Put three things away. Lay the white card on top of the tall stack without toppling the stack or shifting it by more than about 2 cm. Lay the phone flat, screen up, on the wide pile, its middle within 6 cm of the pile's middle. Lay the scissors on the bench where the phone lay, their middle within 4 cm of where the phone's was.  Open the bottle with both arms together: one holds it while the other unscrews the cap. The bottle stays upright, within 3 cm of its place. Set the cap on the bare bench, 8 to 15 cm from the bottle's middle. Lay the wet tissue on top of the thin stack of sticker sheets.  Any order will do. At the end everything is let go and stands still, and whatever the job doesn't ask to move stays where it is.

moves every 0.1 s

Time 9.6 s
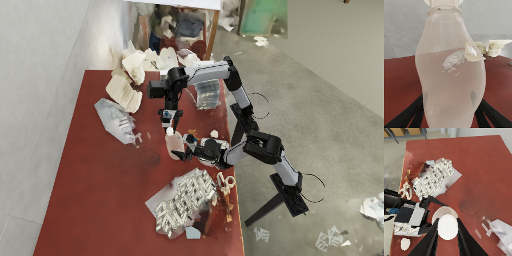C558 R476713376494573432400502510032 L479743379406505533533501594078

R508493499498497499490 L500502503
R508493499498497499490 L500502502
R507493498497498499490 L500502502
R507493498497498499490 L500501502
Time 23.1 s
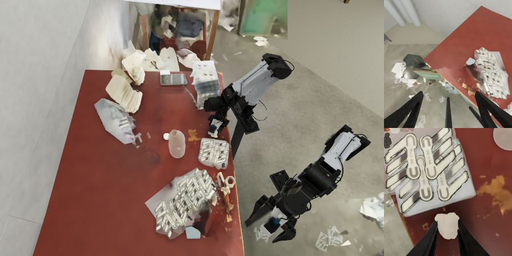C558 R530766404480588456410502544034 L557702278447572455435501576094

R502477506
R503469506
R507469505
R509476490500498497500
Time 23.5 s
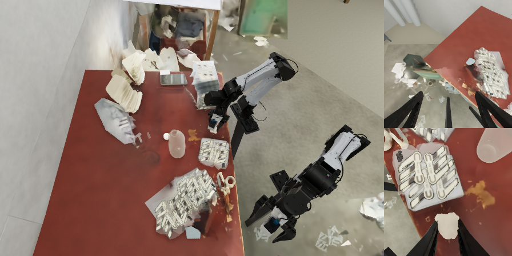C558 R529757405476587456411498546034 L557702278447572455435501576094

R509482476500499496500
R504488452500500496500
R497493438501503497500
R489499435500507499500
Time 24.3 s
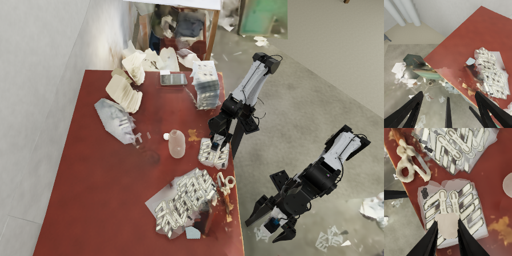C558 R530756376483590459410502543034 L557702278447572455435501576094

R488512488497506504500
R492511492497503504500
R496512496498502502500
R498512498
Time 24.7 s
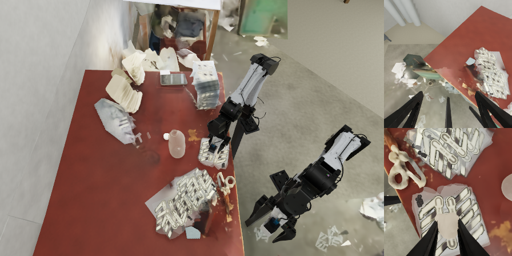C558 R528758374479588458411501546034 L557702278447572455435501576094

R499510499
R499509499
R500508500
R500507500
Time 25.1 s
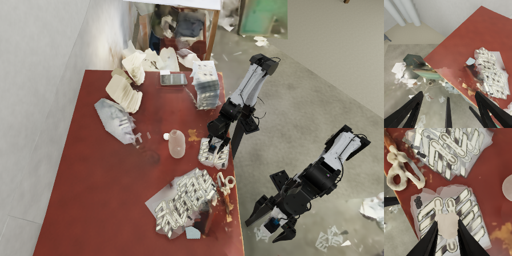C558 R528758373479588457411501546034 L557702278447572455435501576094

R500507501
R501507501
R501506501
R500503500500500501533
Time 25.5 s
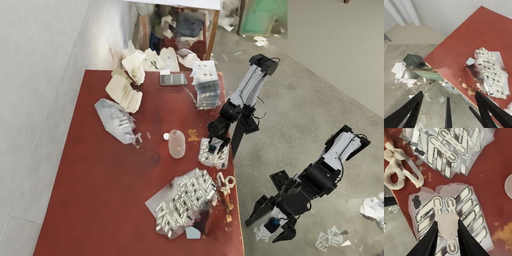C558 R528760374479588458412501547041 L557702278447572455435501576094

R499501499500500501533
R500500499500500501519
hold
hold
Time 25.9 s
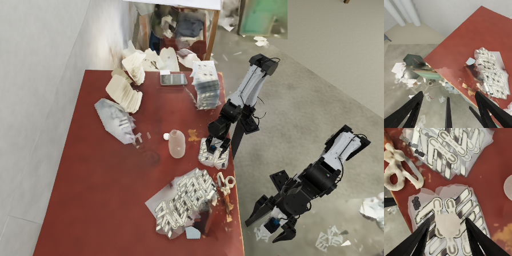C558 R528760373478588457411500547066 L557702278447572455435501576094

hold
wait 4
R501488502
R502476503
R501462505
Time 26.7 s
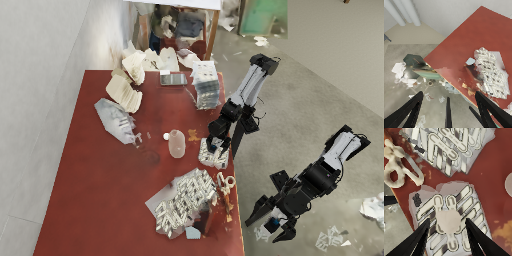C558 R529758375479589459412500547066 L557702278447572455435501576094

R497449504
R487448518500503501500
R480453532502505501500
R469458549505508500500
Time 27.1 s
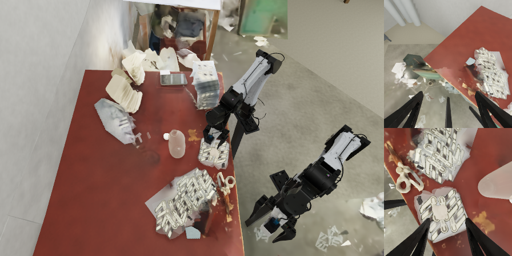C558 R522743379473587459415498553066 L557702278447572455435501576094

R465458556506508499500
R461459559506509498500
R460462559507509497500
R461471558508509494500
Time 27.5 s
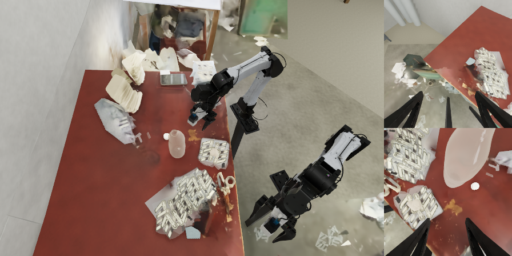C558 R504729399464588469426493567066 L557702278447572455435501576094

R461476558508509492500
R460479560507511490500
R459481562505513489500
R461487565503515489500
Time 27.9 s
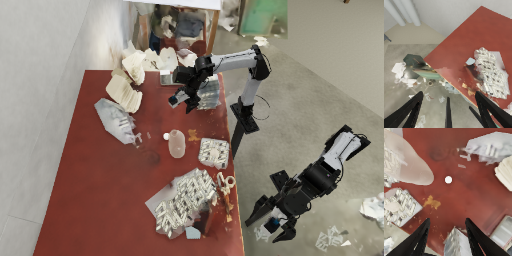C558 R486722419466592482439493579066 L557702278447572455435501576094

R463493567501517489500
R468500569499518491500
R469504570496519493500
R474509571494519496500
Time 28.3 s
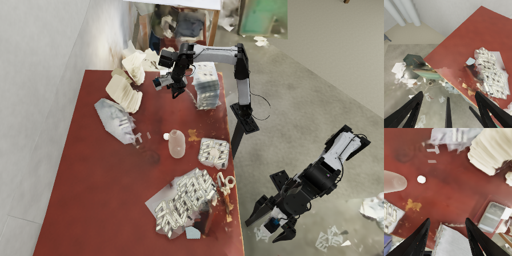C558 R472723443469594489458497591066 L557702278447572455435501576094

R474512572491519500500
R478516571490518505500
R477518572489518510500
R477520572489516516500
